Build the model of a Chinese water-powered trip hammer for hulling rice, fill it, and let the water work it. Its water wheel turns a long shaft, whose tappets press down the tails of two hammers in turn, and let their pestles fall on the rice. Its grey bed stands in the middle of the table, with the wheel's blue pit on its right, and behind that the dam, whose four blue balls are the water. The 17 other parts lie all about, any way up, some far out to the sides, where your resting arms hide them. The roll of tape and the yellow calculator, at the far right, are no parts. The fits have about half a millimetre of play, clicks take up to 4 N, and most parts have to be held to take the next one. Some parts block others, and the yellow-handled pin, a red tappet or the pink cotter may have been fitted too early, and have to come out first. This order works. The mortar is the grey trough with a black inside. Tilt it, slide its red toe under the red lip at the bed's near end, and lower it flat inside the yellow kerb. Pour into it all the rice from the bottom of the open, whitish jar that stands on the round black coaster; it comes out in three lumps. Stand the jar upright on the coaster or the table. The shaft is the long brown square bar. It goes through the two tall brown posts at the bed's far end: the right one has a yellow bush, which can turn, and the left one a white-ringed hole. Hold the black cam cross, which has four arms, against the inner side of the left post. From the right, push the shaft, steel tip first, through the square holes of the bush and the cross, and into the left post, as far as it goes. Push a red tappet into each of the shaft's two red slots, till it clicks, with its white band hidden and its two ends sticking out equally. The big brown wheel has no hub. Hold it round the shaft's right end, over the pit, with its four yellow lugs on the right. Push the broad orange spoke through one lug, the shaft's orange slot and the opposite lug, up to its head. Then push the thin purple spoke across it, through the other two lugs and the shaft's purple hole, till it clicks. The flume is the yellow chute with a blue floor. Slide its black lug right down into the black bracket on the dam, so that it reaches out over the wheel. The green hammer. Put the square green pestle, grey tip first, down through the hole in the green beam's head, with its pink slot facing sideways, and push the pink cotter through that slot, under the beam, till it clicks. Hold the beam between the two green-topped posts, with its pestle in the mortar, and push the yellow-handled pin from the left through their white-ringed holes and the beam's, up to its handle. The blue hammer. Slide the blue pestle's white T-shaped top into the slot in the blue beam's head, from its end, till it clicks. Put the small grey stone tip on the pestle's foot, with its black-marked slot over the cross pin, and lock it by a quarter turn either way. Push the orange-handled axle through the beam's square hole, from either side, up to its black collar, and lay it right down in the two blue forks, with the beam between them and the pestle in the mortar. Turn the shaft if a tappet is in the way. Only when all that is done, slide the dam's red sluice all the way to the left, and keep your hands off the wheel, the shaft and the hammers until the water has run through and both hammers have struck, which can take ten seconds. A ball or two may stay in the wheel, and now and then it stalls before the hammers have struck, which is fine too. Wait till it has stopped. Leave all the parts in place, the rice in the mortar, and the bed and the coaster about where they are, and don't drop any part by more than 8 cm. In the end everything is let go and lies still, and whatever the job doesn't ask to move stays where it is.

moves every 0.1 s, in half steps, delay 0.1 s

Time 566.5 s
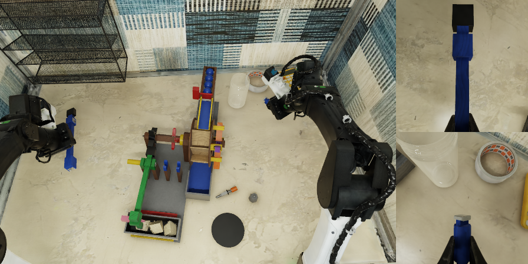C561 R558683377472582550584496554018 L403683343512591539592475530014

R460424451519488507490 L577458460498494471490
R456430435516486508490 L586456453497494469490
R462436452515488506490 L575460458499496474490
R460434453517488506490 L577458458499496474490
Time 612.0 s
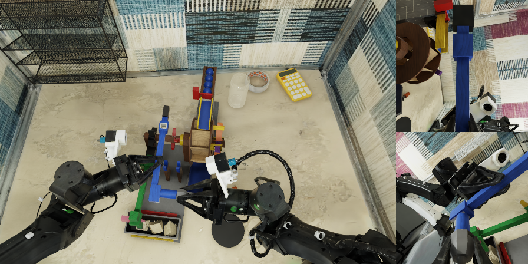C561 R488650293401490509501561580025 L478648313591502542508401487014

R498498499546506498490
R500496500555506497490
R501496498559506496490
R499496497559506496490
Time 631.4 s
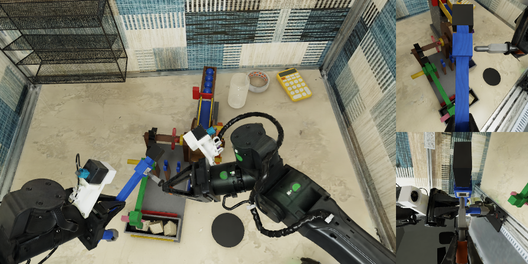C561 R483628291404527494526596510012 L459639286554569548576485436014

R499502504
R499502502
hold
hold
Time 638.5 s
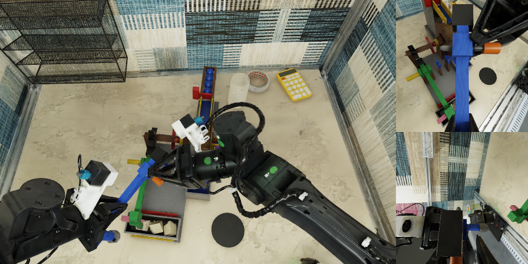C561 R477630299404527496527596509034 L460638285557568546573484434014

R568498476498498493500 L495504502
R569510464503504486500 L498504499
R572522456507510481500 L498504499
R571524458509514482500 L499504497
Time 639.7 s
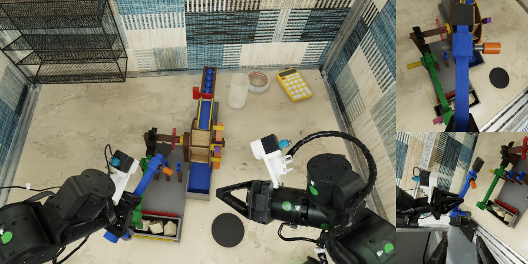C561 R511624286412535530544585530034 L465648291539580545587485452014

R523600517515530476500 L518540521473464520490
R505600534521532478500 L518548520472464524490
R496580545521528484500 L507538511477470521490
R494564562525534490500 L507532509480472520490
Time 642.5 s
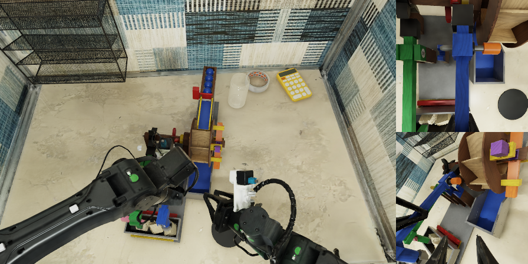C561 R507670299440542568576557531034 L480670303510594532599493488014

L479516494495500513490
L486510493497500509490
L491504495
L497500497
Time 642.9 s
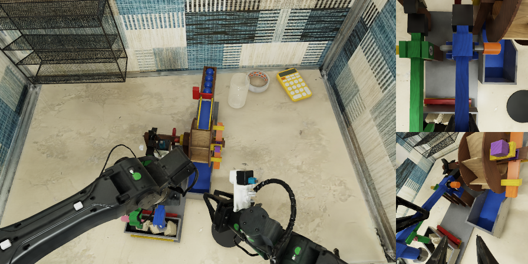C561 R507670299440542568576558531034 L477672303504595530599499490014

hold
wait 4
L504500501501502498490
L506500502
L508504503
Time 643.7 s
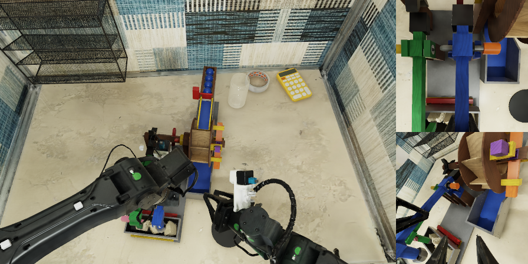C561 R507670299440542568575558531034 L476673302503595530599500489014

L508508503
L505512504
L504516501
L506512502
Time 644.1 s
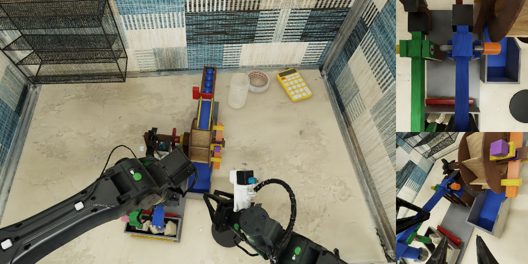C561 R507670299440542568575558531034 L476673302503595530599500489014

L508506503
L507502505
L506502502
L506502502
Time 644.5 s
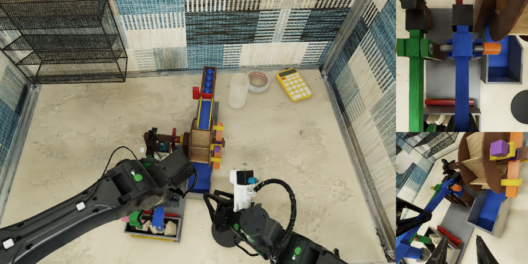C561 R507670299440542568575558531034 L476674302503595530599500489014

L506502502
hold
hold
hold
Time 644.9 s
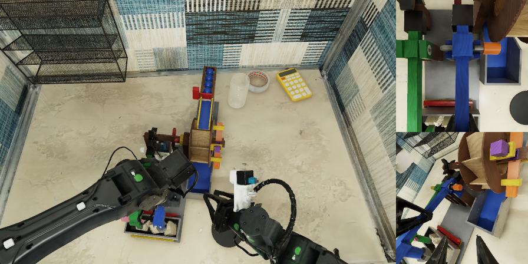C561 R507670299440542568575558531034 L477674303504595530599499489014

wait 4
L500502500
L500504500
L500508500
L500512500
L500516500
L502516501
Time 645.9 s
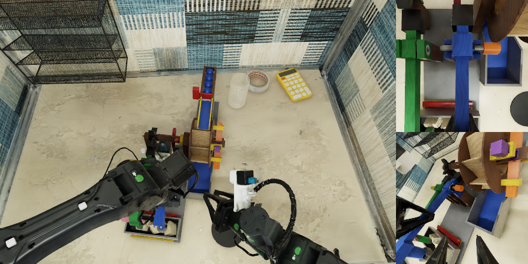C561 R507670299440542568575558531034 L477676303504595530599499489014

L502516501
L502516501
L500516500
L501518498
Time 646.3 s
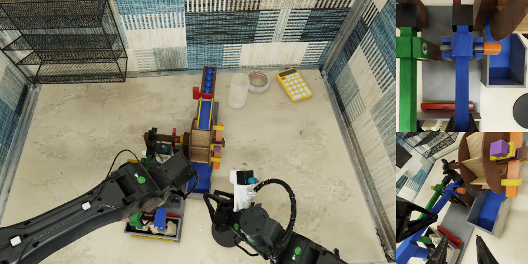C561 R507670299440542568575558531034 L477678303504595530599500489014

L500512500
L500506500
hold
hold
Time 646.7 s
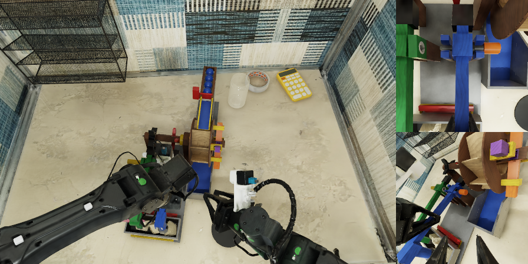C561 R507670299440542568575558531034 L477680303504595530599499489014

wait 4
L502502501503502499490
L503504503508502496490
L500500500500500500490
hold
hold
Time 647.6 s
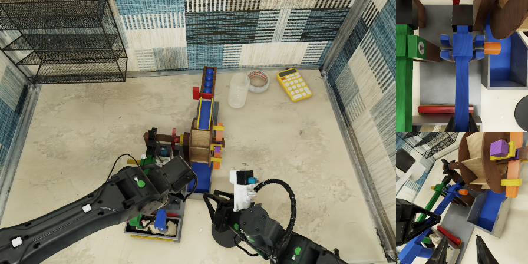C561 R507670299440542568575558531034 L477680303505595532599499488014

hold
L501498503504500500490
L502500505510498497490
L503502503511498498490
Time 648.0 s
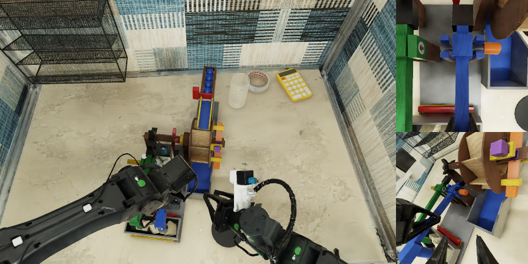C561 R507670299440542568575558531034 L477680303505595531599499488014

L502504505514498497490
L500500500500500500490
L500500500500500500490
hold
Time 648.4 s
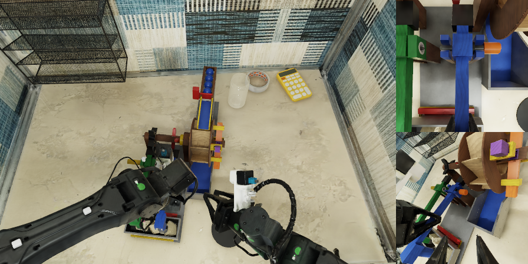C561 R507670299440542568575558531034 L477681303505594534599500488014

hold
L504500500503500499490
L506500502507500498490
L502502501507500498490
L500504500509500499490
L500504500509500499490
L500504500507498498490
hold
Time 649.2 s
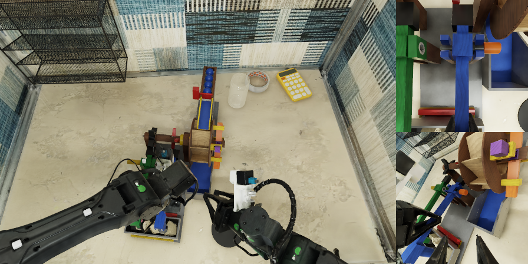C561 R507670299440542568575558531034 L477681303504593535599500487014

hold
hold
hold
hold
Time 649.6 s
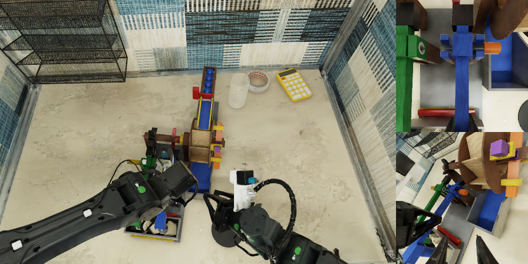C561 R507670299440542568575558531034 L477681303504593536599500488014

hold
hold
hold
hold
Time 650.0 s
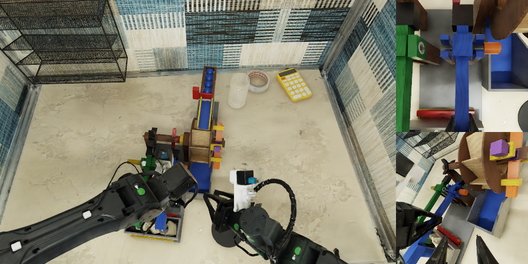C561 R507670299440542568575558531034 L477682303505593537599500488014

L497498501500500500523
L497498501500500500523
L498498499500500500519
hold
L496498499
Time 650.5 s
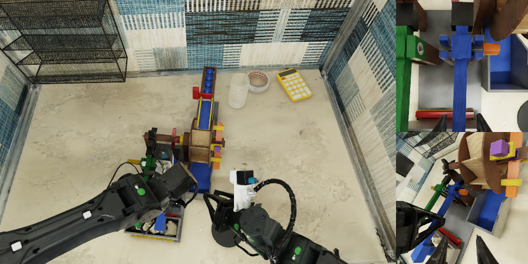C561 R507670299440542568575558531034 L477682303505592538599499488036

L496498499
L496498499
L492488488497500503500
L484478479495500507500
L482450474
L487424472500500500500
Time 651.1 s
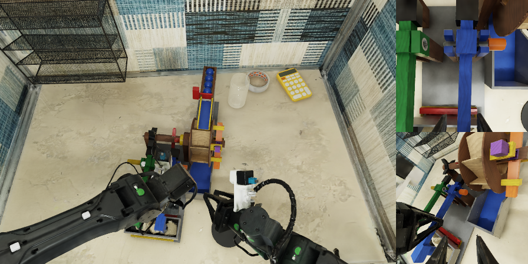C561 R507670299440542568575558531034 L475681301503593536599502488036

L466424481501506496500
L439440486499512497500
L428464488497514503500
L416486490493516506500
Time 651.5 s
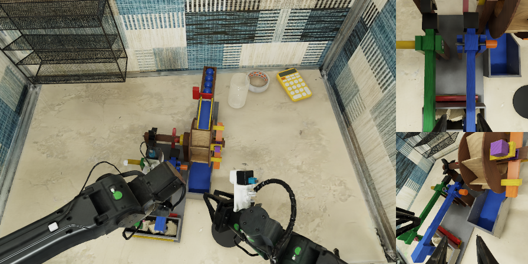C561 R507670299440542568575558531034 L470670299507592538599498486036

L419498489491518507500
L421498490492518505500
L422492491492518504500
L423490489492518504500
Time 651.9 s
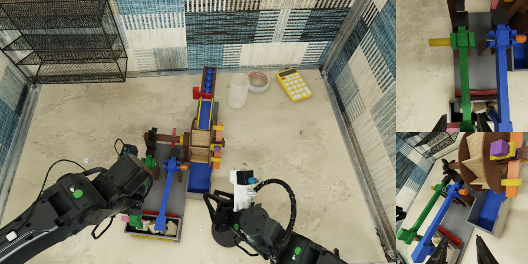C561 R507670299440542568575558531034 L456667299506593536599500483036

L428492488492518504500
L428492488493518502500
L434494488493518502500
L441494491494518500500
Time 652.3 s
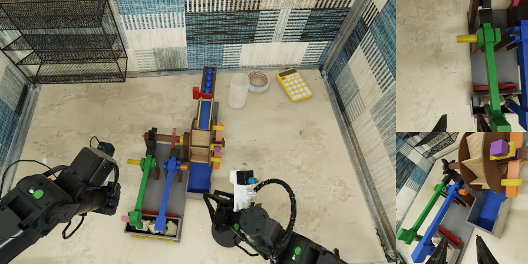C561 R507670299440542568575558531034 L443665299506594535598500481036

L456496492494518500500
L468498495494514500500
L476500495496510499500
L482500498497506497500
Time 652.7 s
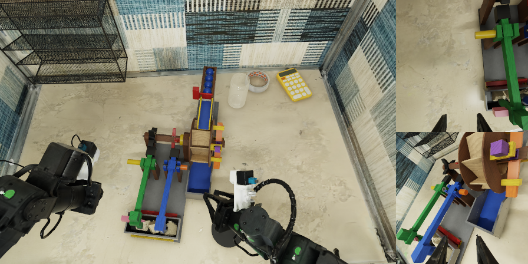C561 R507670299440542568575558531034 L434663299507594533598501478036

L485498499499504497500
L488498498499502497500
L490498498
L489498500499500497500
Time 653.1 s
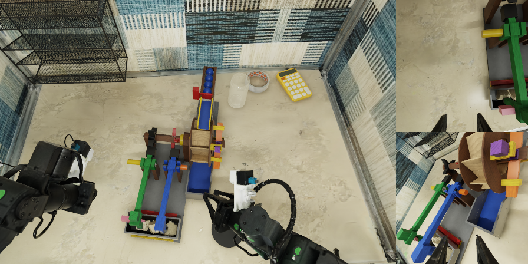C561 R507670299440542568575558531034 L430663299507594533598501479036

L489498502
L495498502
hold
L504498500
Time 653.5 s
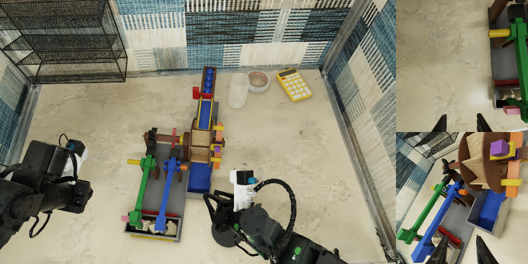C561 R507670299440542568575558531034 L428663299506594533598501481036

L504498500
L504498501
L504498501
L504498501
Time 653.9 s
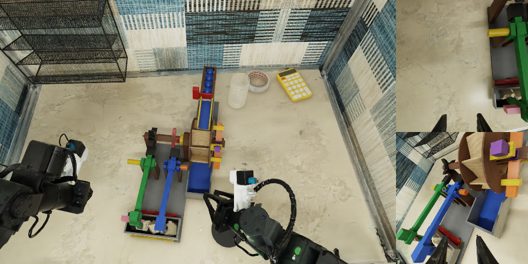C561 R507670299440542568575558531034 L428663299506594533598501480036

hold
hold
hold
hold
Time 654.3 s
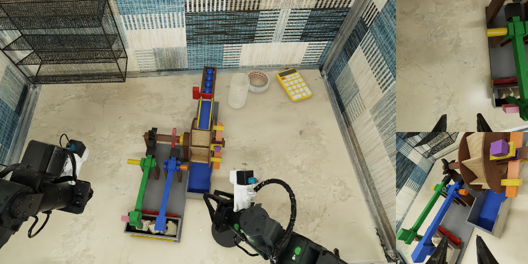C561 R507670299440542568575558531034 L428663299507594533598500479036

R513484516499508487500
R526470529499518474500
R531430548501526464506
R535406560505532459506
R537394567507534458506
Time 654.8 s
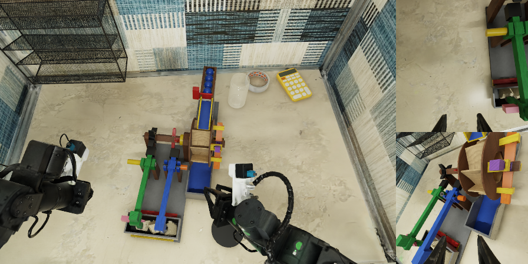C561 R507662303448547571582551526038 L428663299507594533598500479036

R539396568507536458500
R524408584509536459500
R512418600510534461500
R504460604508530462500
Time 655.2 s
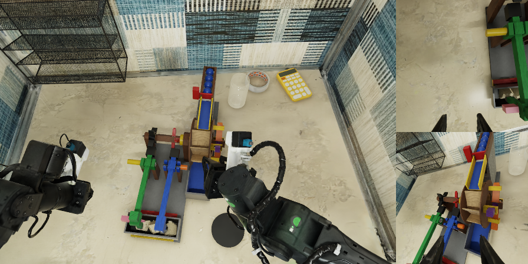C561 R507643315466549580591537516043 L428663299507594533598500479036

R500490598504526465500
R498506585503522469500
R494504585503520474500
R493498589505520476500
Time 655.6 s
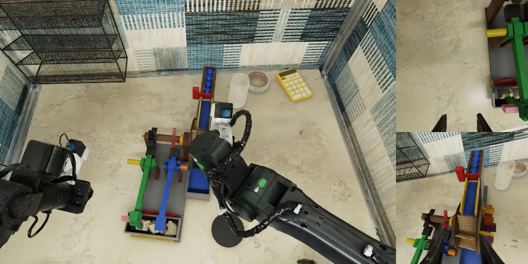C561 R504642329483553583597522506043 L428662299507594533598500479036

R493496589506520479500
R491500586505520476500
R494504579504518478500
R497504571504516478500
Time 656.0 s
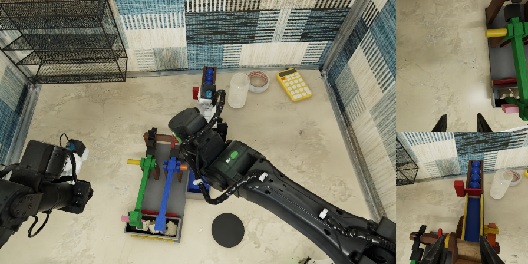C561 R500643343494553585599512499043 L428662299507594533598500479036

R503504561503516480500
R508500541501512485500
R506498534502510488500
R508498531502510490500
